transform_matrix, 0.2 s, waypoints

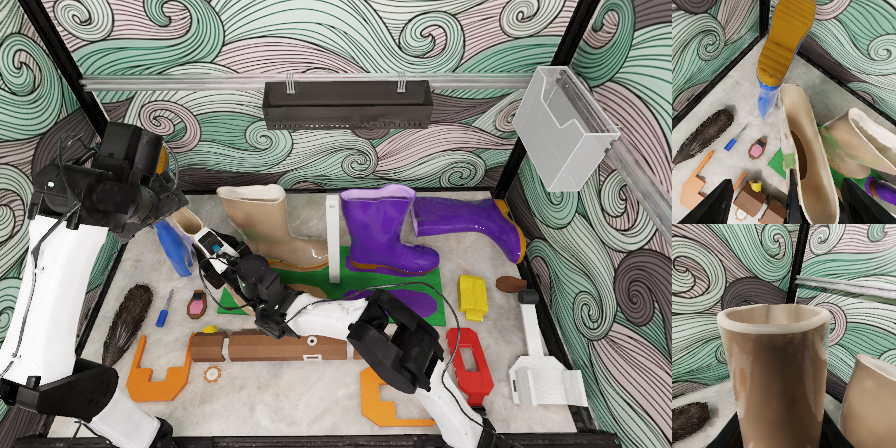R 360 225 255, 68 72 11, 70 -69 18, 42. L 334 279 383, 60 24 -76, 56 -81 18, 78. Camera -127 -56 888, 64 1 -77, 0 -100 -1
right matrix: -0.206 0.699 0.685 0.360 0.048 -0.692 0.720 0.225 0.977 0.181 0.109 0.255; gripper: 0.042
left matrix: 0.569 0.561 0.602 0.334 0.537 -0.807 0.245 0.279 0.623 0.184 -0.760 0.383; gripper: 0.078

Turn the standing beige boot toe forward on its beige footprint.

right matrix: -0.165 0.861 0.482 0.357 -0.096 -0.500 0.861 0.196 0.982 0.096 0.165 0.254; gripper: 0.000
left matrix: 0.574 0.563 0.594 0.333 0.536 -0.807 0.247 0.279 0.619 0.177 -0.766 0.381
